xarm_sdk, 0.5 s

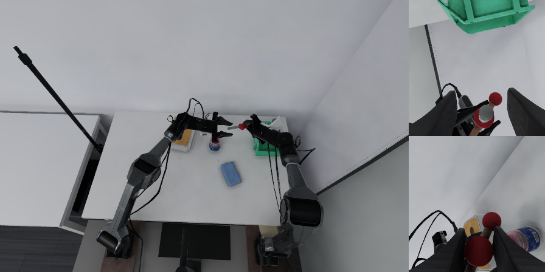R 466 -212 236, 72 46 -53, -35 -42 -84, 23. L 467 -136 193, 7 -95 -31, 98 2 17, 45. Camera -87 -33 1006, 53 1 -85, 4 -100 2
right.set_servo_cartesian([465.9, -212.2, 236.1, -122.2, -8.1, -52.4])
right.set_gripper_position(221)
left.set_servo_cartesian([467.5, -135.9, 192.8, 150.5, 69.2, 63.2])
left.set_gripper_position(434)

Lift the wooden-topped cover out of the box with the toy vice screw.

right.set_servo_cartesian([465.9, -212.3, 236.0, -122.2, -8.0, -52.4])
right.set_gripper_position(0)
left.set_servo_cartesian([470.8, -133.0, 201.1, 147.1, 69.2, 61.0])
